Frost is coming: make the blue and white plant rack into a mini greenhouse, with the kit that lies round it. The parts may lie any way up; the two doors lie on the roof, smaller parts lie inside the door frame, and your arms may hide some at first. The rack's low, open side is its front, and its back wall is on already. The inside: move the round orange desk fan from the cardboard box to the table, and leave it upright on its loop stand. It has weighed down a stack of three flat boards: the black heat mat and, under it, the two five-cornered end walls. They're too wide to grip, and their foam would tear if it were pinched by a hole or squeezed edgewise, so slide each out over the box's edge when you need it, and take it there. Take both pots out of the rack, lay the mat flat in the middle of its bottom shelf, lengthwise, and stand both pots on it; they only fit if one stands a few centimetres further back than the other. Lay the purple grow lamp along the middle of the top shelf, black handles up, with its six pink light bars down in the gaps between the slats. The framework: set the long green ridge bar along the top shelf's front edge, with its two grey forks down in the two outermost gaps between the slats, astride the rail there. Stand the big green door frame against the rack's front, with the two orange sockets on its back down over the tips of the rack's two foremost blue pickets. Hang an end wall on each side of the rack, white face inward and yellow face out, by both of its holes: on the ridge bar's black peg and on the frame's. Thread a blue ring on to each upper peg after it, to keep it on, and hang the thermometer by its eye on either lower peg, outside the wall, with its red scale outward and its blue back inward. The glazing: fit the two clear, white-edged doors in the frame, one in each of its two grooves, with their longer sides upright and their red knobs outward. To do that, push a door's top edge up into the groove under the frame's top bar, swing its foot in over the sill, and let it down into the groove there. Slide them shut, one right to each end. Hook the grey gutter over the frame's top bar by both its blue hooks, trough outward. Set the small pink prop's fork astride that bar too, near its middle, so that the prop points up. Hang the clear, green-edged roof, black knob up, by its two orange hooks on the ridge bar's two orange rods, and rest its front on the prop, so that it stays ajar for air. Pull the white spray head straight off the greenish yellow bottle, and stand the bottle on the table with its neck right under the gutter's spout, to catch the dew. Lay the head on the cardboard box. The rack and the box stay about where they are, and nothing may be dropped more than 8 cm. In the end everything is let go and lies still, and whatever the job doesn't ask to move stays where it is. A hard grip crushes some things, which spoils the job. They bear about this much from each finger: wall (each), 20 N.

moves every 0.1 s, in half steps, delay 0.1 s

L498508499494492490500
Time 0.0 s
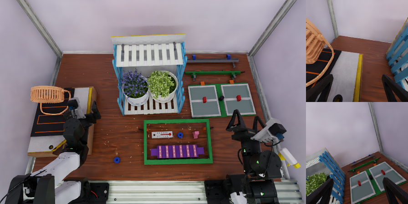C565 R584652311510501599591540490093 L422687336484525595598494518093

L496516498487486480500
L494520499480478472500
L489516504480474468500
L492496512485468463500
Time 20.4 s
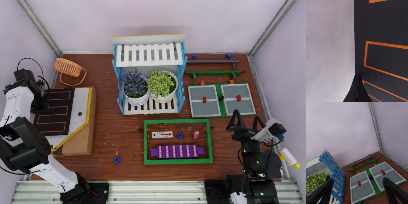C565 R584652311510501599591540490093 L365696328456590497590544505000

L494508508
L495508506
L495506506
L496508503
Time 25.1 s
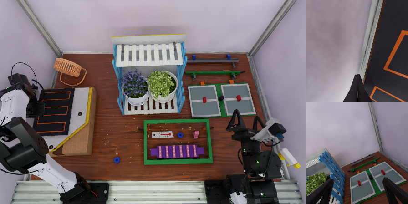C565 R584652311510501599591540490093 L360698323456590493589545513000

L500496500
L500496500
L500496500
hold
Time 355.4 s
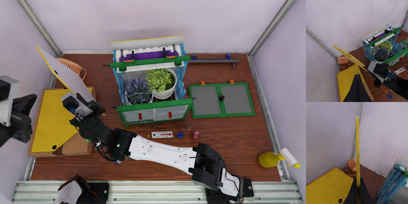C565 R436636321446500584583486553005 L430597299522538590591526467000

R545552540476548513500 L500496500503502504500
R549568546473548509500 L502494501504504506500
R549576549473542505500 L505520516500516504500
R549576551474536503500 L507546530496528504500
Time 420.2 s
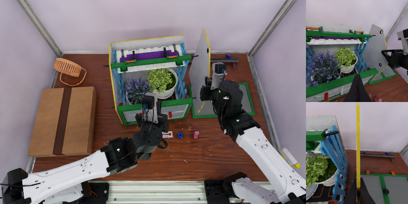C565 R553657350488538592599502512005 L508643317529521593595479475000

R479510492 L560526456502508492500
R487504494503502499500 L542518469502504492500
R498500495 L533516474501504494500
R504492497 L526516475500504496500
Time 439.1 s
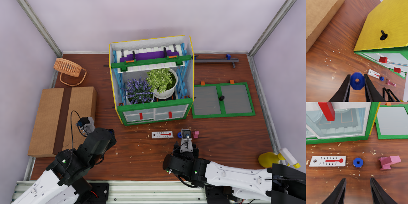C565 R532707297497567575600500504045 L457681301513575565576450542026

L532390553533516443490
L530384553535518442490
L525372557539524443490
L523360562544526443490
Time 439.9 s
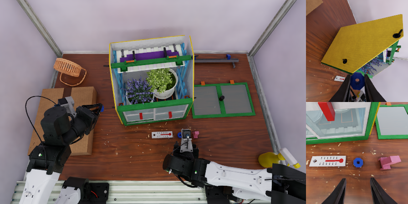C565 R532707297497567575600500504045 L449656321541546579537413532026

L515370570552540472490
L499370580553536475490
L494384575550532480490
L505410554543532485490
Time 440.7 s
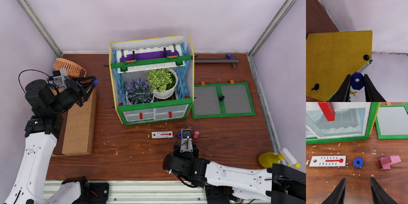C565 R532707297497567575600500504045 L446644341561523576521403513026

L515456519524512501490
L516456517524510501490
L518456513522510500490
L518456513522510500490
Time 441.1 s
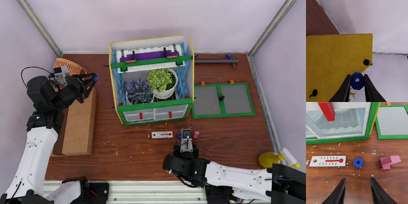C565 R532707297497567575600500504045 L446644344561523576520403513026

L514456516521508502490
L513456513523508503490
L513456509523508503490
L511456505523506503490
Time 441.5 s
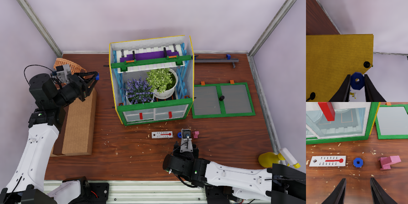C565 R532707297497567575600500504045 L447645346562523575520403513026

L510454503523506503490
L510454503523506503490
L510454503523506503490
L510458503521506502490
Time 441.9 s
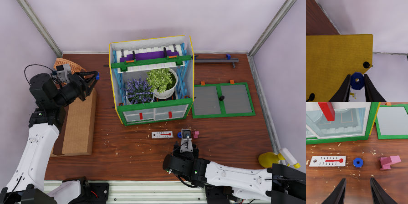C565 R532707297497567575600500504045 L447644347562522575520403512026

L508464502517506502490
L505474498513506502490
L504484497509504500490
L504496497
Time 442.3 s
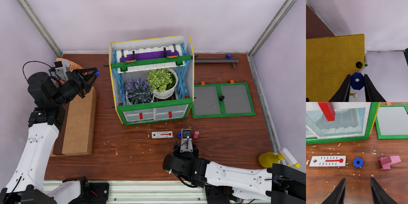C565 R532707297497567575600500504045 L448639347563517575521402504026

hold
L499508497
L499510497
L499512497
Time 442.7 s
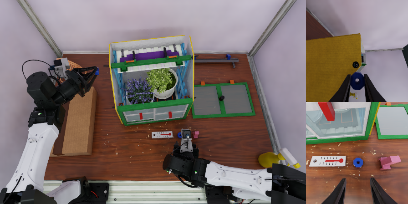C565 R532707297497567575600500504045 L448638347564514575521402501026

L499510497
L499510497
L499508497
L498506499
hold
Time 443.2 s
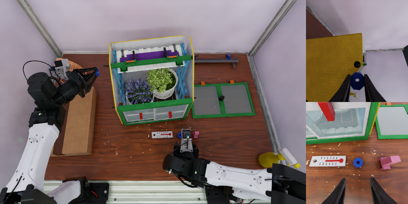C565 R532707297497567575600500504045 L448639347564515575521402502026

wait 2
L495496515
L491494527
L491494531
L497490534
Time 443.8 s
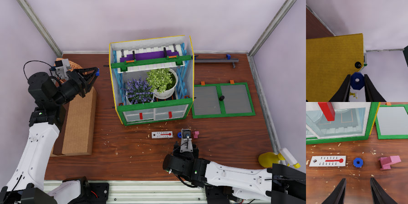C565 R532707297497567575600500504045 L448640348564516575521402503026

L502488532
L505484531
L501486525
L508490520
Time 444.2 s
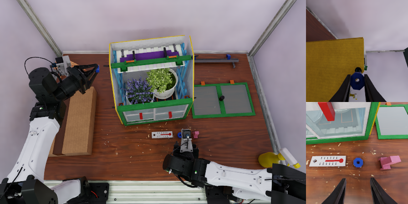C565 R532707297497567575600500504045 L448640351564516575521402503026

L513492515
L517492515
L514494516
L507494517
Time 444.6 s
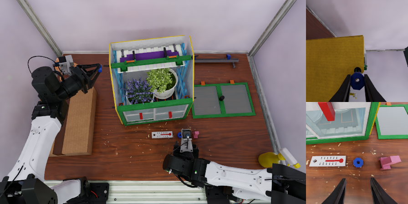C565 R532707297497567575600500504045 L451640351566516573520402503026

L501494516
L497494516
L497494514
L497496514
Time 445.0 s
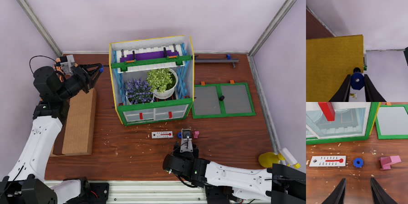C565 R532707297497567575600500504045 L451639352566516574520402503026

L497494514
L498496513
L499494511
L499490506
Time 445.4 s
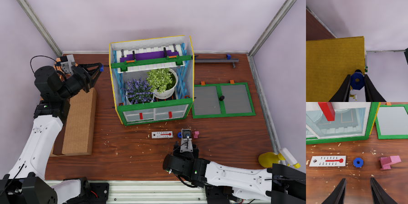C565 R532707297497567575600500504045 L451640353565516575521402504026

L501488503
L500492500
hold
hold
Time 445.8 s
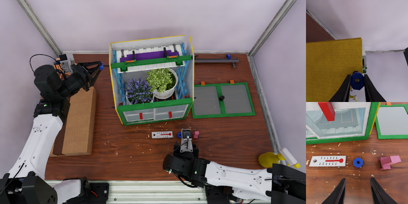C565 R532707297497567575600500504045 L451639354564515575521402502026

L504502500
L508502502
L514504503
L517504502
L513504502
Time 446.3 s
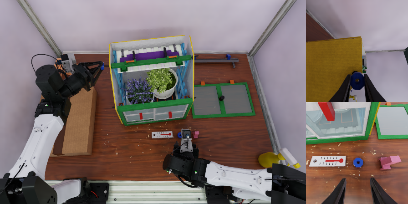C565 R532707297497567575600500504045 L452639354564515575521402502026

L506504501
L503504499
hold
hold
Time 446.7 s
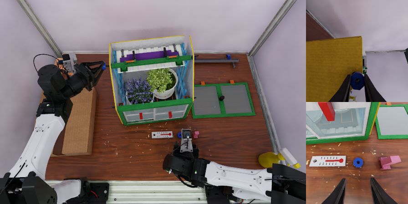C565 R532707297497567575600500504045 L453639354564516575521402502026

hold
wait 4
L500504500
L500506500
L501504498
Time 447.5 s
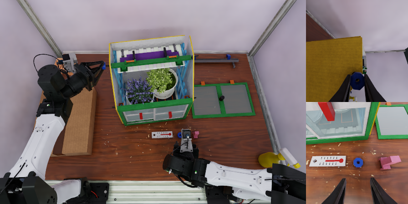C565 R532707297497567575600500504045 L453639354564515575521402502026

L501504498
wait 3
L506504501
L512504504
L516506503
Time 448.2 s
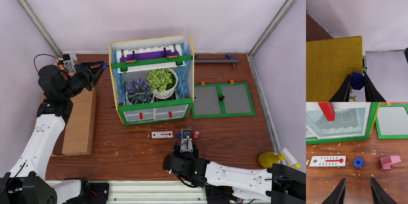C565 R532707297497567575600500504045 L454639354564515575521402502026

L516506503
L514504503
L508504502
hold
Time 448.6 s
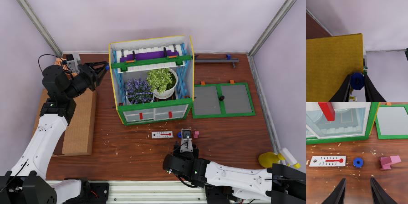C565 R532707297497567575600500504045 L456640354564515575521402502026

hold
hold
hold
L500502500498500499519
L500502500498500499519
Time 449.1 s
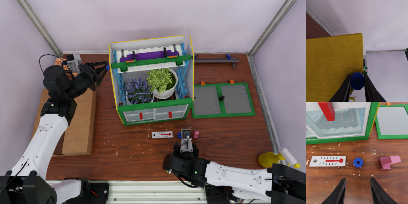C565 R532707297497567575600500504045 L457640354564515575521402502026

L500502500498500499517
hold
hold
hold
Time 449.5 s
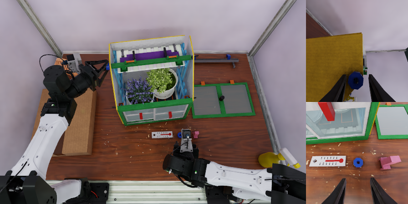C565 R532707297497567575600500504045 L457640354564515575521402502043

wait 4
R485508522501496507500
R472516540504490511500
R468518542504488511500
R472520538503490508500
R478516531502492505500
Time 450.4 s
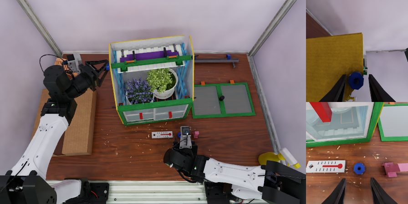C565 R531710302495566575600502505045 L457640354564515575521402502043

R490518529
R493514519
R496512513499498502500
R497512510
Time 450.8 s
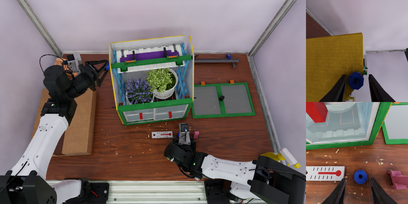C565 R531713306494566575600502506045 L457640354564515575521402502043

R502514510498500499500
R505514509
R504514506496500498500
R504516506
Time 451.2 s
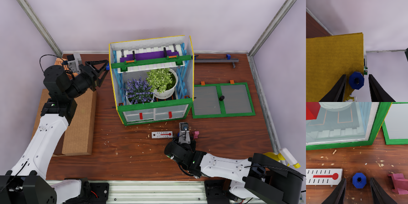C565 R532715308495566575600501505045 L457640354564516575521402503043

R502514505496500498500
R500508504
R497504501
R495500502
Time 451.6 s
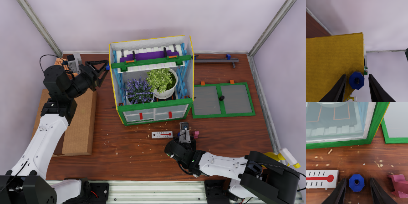C565 R533717308497567574600500504045 L457640354564516575521402503043

R495500502
R495500502
R497500501
hold
hold
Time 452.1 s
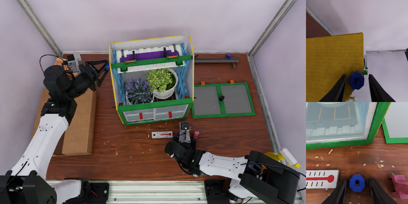C565 R533717308497567574600500504045 L457640354564516575521402503043

R498500499499500502460
R500500500499500502460
R500500500500500500475
R500500500500500500476
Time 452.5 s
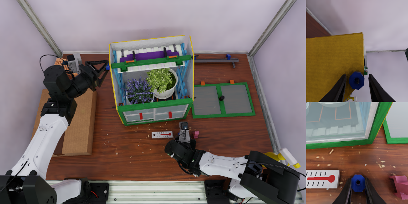C565 R532717308496567574600501505025 L457640354564516575521402503043

R500500500500500500476
R500500500500500500476
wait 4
R510492494498500495490 L490500484499504502500
R519482489495500488490 L482500469497506501500
R520472487493500488490 L475504456496506503500
R510462489493498492490 L471504446497506505500
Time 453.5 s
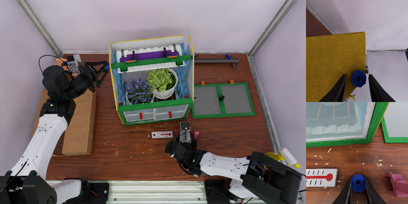C565 R533717308497568573600499505025 L456641354565517574520402504043

R504444493491498505490 L476500426502508514511
R505428494489498513490 L479500412505510521511
R507430495490498515490 L485502417505508521506
R509426500493498523490 L504504419512512526500
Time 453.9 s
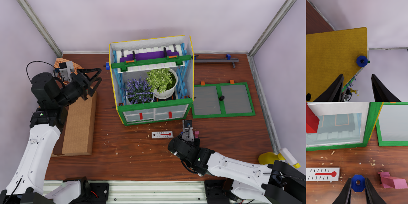C565 R535707307495570571600503505025 L451641343565520573525403505053

R512428499495498529490 L522508424518516531500
R511438501495498524490 L524514438514514529500
R503428504500498531490 L527510444521516530500
R500422509501500534490 L533506452527520531500
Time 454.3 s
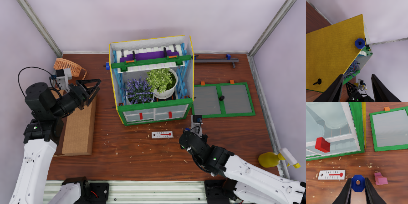C565 R537697308485570570598517503025 L452641333567523571537407496053

R500434509501500530490 L526508461523516525500
R496422512505500536490 L529508463526518524500
R496418513506500538490 L536510462530520526500
R496430512505500531490 L533508469525518521500
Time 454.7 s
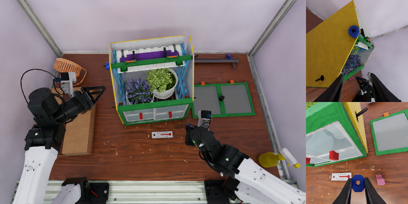C565 R539687310477566571595533501025 L457642327570524567546413483053

R495416515508502538490 L536508469529518523500
R495412520508502542490 L537510469532520525500
R497424516506502537490 L531510473527516522500
R494412521508502542490 L533512474531516524500
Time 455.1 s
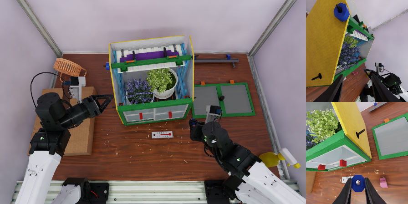C565 R541679313470561574589545499025 L462645323574524562551419471053

R490404524509500545490 L533516474532516525500
R491410522509500540490 L531518477530514521500
R492400530513498542490 L529520477531514524500
R492394534514496545490 L529522477532514525500
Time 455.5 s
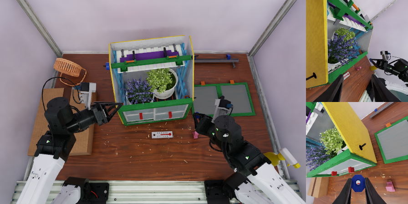C565 R543669317463554576579561496025 L469649317579526555554428457053

R493396537515498543490 L529522477531512524500
R492394543515496543490 L530530475531512524500
R491396549512492544490 L529534477530512526500
R495396551512492544490 L528538476530514526500
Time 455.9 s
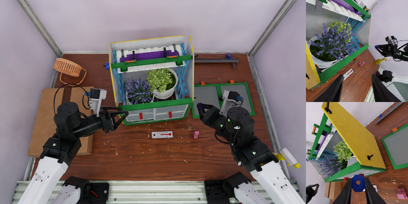C565 R545659323457545578568573495025 L475655312581530550556438445053

R498396559513490542490 L528542476531514528500
R493398559513486542490 L526546475531514528500
R497402561512484539490 L525546477529514528500
R495408564512480539490 L523552480530516530500
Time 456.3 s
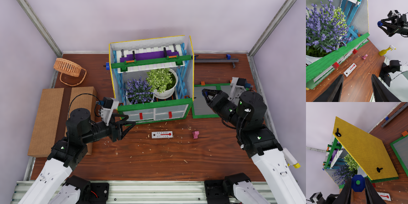C565 R549650334451537579554584493025 L481664307582536544557450435053

R494410566512476539490 L523560485531516531500
R490422553513476533490 L521550490529514528500
R487426549515472532490 L521558497531516528500
R487426549514468534490 L522558504536518531500
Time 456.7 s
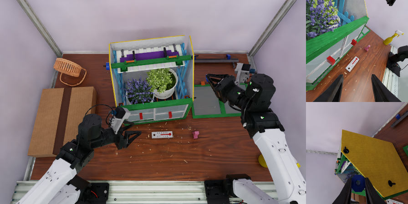C565 R551644345441530575539592494025 L485674302581544538555464425053

R496428558514466534490 L528570511540522533500
R499436560515466532490 L529576514539526535500
R495444533515472523490 L520546519535518524500
R480454528517480515490 L519544520532518520500
